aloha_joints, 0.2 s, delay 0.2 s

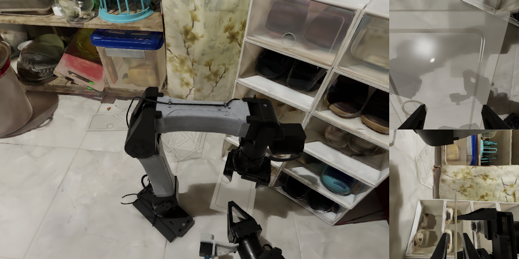R joints 91 102 31 70 31 -90, 80 120 166, 50 86 -1, 0 2 100, 20. L joints -47 82 77 -85 1 -72, 160 139 178, -1 0 -100, 42 -91 0, 69. Camera -196 5 786, 50 45 -74, 67 -74 0
[-0.813, 1.436, 1.350, -1.488, 0.009, -1.253, 0.73, 1.591, 1.778, 0.536, 1.224, 0.546, -1.577, 0.22]

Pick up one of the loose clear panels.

[-0.813, 1.436, 1.350, -1.488, 0.009, -1.253, 0.62, 1.603, 1.772, 0.529, 1.224, 0.563, -1.576, 0.22]
